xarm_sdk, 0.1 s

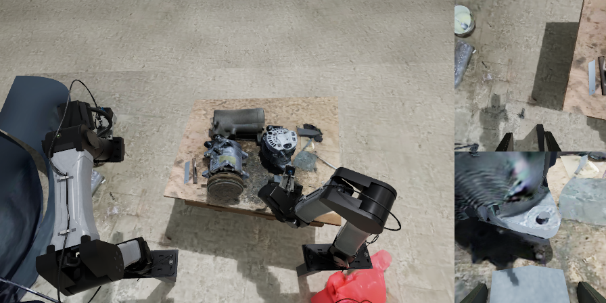R 270 -176 13, 83 -20 -52, -24 -97 0, 76. L 279 364 248, 45 0 -89, -1 -100 0, 26. Camera -122 48 901, 51 -2 -86, -4 -100 0
right.set_servo_cartesian([269.7, -176.4, 12.6, -179.9, -58.8, -13.9])
right.set_gripper_position(698)
left.set_servo_cartesian([279.0, 363.5, 248.5, -179.9, -26.5, -0.4])
left.set_gripper_position(240)

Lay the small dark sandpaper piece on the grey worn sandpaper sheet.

right.set_servo_cartesian([266.8, -177.1, 7.6, -181.1, -57.9, -12.4])
right.set_gripper_position(648)
left.set_servo_cartesian([279.1, 363.4, 248.7, -179.9, -26.6, -0.5])
